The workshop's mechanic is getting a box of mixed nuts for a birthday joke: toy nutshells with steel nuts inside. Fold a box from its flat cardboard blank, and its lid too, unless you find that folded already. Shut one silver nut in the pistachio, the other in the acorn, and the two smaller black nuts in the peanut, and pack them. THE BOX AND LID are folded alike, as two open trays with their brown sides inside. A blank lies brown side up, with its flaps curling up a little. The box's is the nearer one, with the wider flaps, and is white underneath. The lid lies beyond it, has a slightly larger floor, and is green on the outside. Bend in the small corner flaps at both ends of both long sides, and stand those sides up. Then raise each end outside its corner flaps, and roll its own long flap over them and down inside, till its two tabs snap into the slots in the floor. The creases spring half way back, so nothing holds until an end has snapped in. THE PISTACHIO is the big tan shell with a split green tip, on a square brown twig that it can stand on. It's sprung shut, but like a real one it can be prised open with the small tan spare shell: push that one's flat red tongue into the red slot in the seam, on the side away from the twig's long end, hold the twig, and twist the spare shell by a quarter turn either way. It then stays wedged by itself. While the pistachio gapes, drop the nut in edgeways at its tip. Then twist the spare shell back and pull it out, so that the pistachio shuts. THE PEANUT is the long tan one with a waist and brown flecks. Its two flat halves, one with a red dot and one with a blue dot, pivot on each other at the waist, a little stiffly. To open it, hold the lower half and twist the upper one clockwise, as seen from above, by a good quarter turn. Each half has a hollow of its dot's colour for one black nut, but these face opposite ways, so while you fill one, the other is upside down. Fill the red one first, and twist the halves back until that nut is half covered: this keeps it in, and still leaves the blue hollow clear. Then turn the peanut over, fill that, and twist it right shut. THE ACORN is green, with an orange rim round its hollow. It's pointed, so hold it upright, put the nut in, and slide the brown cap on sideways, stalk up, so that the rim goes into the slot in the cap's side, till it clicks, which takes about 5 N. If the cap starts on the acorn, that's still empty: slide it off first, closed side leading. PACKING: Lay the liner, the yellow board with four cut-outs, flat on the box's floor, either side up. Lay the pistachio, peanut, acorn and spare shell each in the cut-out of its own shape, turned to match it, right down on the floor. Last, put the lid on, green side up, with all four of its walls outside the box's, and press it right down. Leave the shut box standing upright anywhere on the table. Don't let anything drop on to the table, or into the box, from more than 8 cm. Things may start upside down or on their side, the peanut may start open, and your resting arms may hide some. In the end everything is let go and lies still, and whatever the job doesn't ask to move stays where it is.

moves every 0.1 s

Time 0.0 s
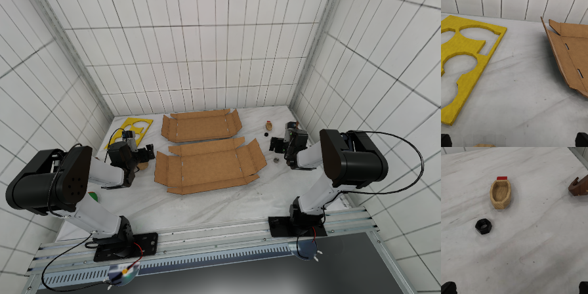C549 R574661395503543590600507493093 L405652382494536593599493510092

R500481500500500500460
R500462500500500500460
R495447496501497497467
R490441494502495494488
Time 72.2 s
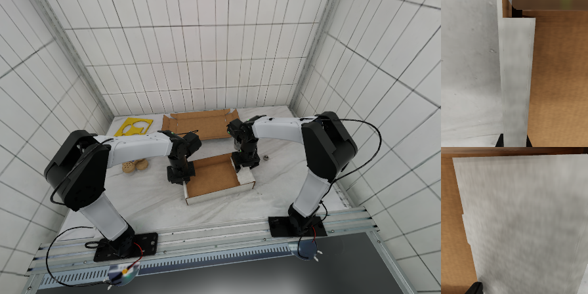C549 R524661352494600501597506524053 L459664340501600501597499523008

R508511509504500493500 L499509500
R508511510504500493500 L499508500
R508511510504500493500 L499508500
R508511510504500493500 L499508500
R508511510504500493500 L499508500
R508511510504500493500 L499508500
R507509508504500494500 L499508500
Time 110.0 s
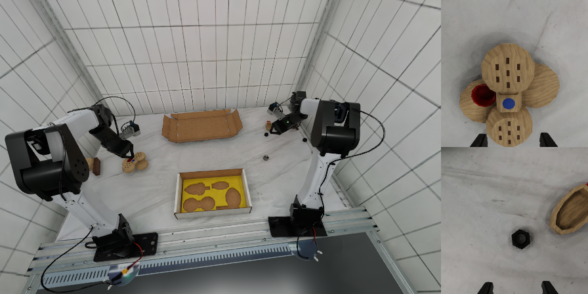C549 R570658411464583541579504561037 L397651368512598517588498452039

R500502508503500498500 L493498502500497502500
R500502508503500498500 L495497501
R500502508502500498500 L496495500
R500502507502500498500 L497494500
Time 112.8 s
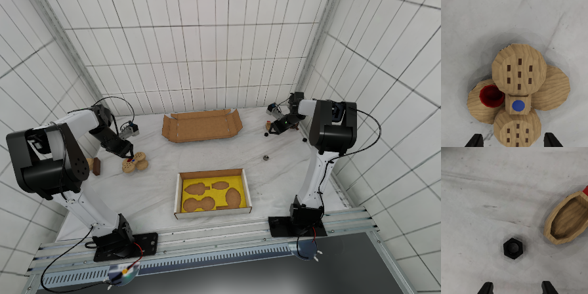C549 R569661414465584542579502562037 L395653369510598517589499454045

R492517506500494500500 L504522498
R492512506502494500500 L504522501
R492508507502494501500 L504521501
R492509505502495501500 L505521502
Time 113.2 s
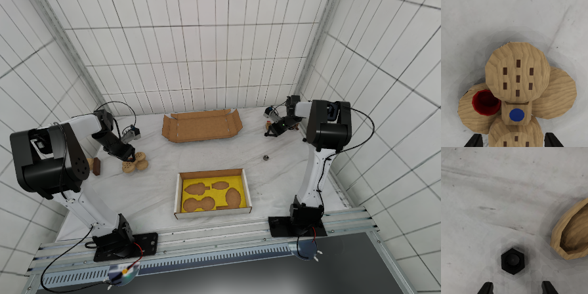C549 R568666415464584540576502565037 L395657369510598517589499454046

R492508505501496501500 L504518503
R492507504501497501500 L504518502
R493504502501497501500 L504515501
R493504502 L505514500
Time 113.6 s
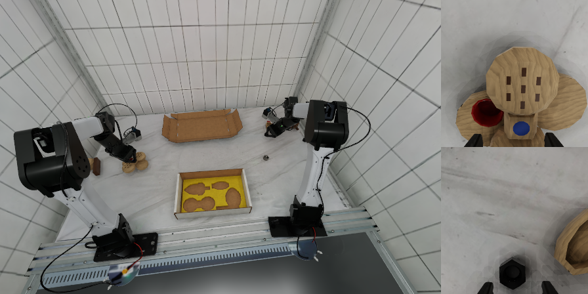C549 R567669417464584540575501566037 L395660370509598518589500454046

R494505502 L505515500
R493507503 L506516499
R493508502 L506517499
R494505501 L506514499
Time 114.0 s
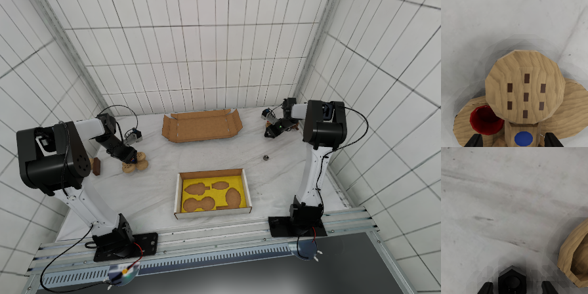C549 R566671418463584540575501566037 L395663370509598518589500454046

R495501501 L506511499
R496500500 L506509498
R497500500 L506508497
R497500499 L505507497
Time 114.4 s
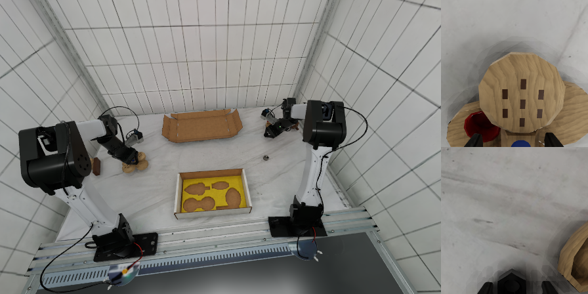C549 R566671418463584541575500567037 L395664370510598518589500454046

R497500499 L503504499
R497500499 L503502500
R497500499 L503502499
R497500499 L503502499
R497500499 L502502499
R497501498 L502502499
R497501498 L502502499
R497501498 L502502499
R497501498 L503502499
R498501498 L502502499
R498501498 L502502499
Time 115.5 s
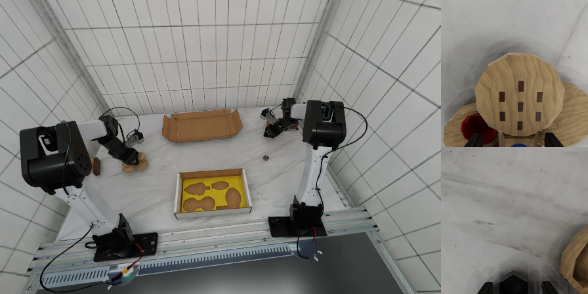C549 R566671418463583541574501567037 L395665370510598517589499454046

R499501498 L502501499
R499501499 L502501499
R499501498 L502501499
L502501499
L502501499
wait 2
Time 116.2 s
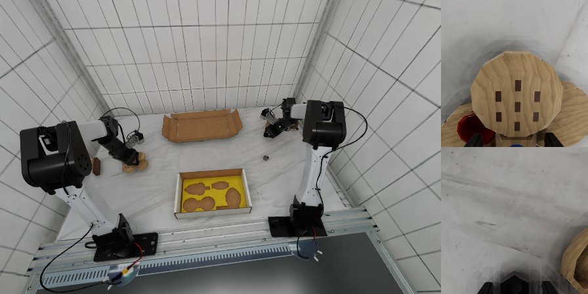C549 R565671418462583541574501567037 L396665370510598517589499454046

hold
R500501499500500501493 L501499501501501500493
R500501499500500501493 L500499501501501500493
R500501499500500500486 L500499500501500500486
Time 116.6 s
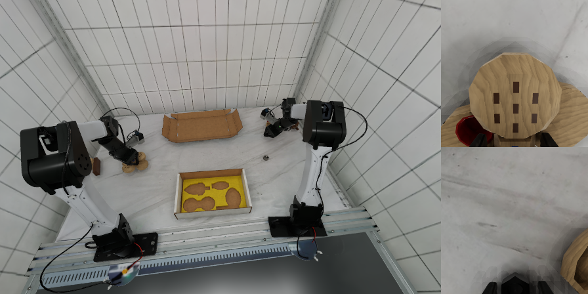C549 R565670418462583541574501567029 L396665370511598517588499453037

R501502498499500500486 L500499501501500500486
R501502498499501500486 L500499500500500500486
R501502498499501500488 L499499498499500501486
R501502498499500500493 L499499498499500501493
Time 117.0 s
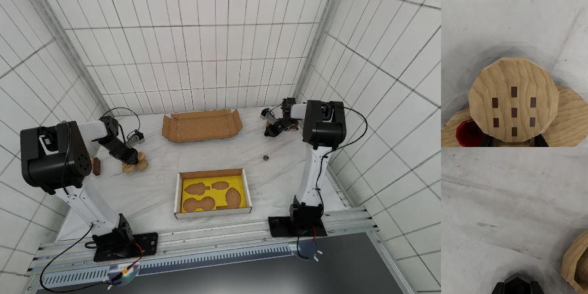C549 R565670418462583541574501567020 L396665370511598518588498453028

R501502498499500500493 L499499498499500501493
R501502498499500500493 L499499498499500501493
R501502498 L499499498
R501502498 L499499498
R501502498 L498499499
R501502498
R501502498 L498499500
R501502498 L498499500
R501502498 L498499500
R501502498 L498499500
R501502498 L498499500
R501502498 L498499500
R500502498
R500502498
R500502498 L499487500
R500502498 L499475500
